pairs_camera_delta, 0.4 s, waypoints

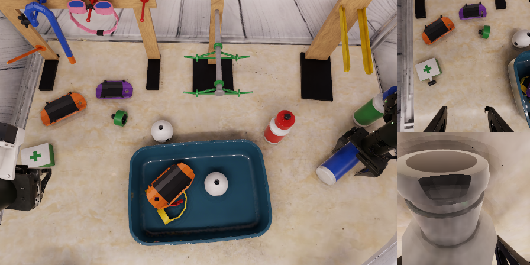R 417 79 745, -22 49 85, 60 75 -28, 81. L -330 79 534, 5 -22 97, 99 10 -3, 51. Camera 754, 0 -34 -94

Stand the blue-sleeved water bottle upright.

R: position x=-1 y=+0 z=+0 rotation rx=+0.0 ry=-0.3 rz=-0.1 grip=-3 | L: position x=+0 y=+0 z=+0 rotation rx=+0.0 ry=+0.1 rz=+0.0 grip=+1
